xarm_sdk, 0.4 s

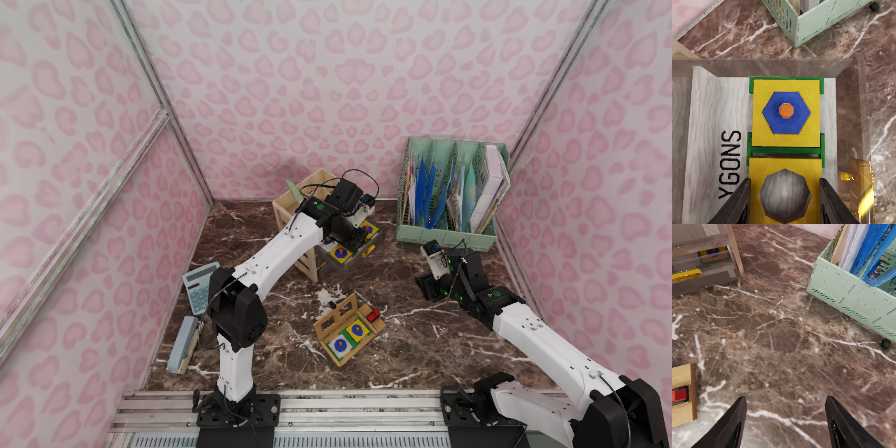R 301 -198 153, 67 24 -71, 40 -91 7, 63. L 385 9 218, 37 -35 -86, -68 -73 1, 49. Camera -117 55 887, 64 1 -77, 0 -100 -1
right.set_servo_cartesian([301.0, -198.0, 152.7, 174.5, -44.9, 27.5])
right.set_gripper_position(560)
left.set_servo_cartesian([384.8, 8.8, 218.0, 179.6, -30.5, -42.8])
left.set_gripper_position(435)

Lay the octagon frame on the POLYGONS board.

right.set_servo_cartesian([300.7, -198.0, 152.5, 174.5, -44.8, 27.5])
right.set_gripper_position(566)
left.set_servo_cartesian([384.9, 8.5, 212.6, 179.2, -30.2, -42.7])
left.set_gripper_position(339)
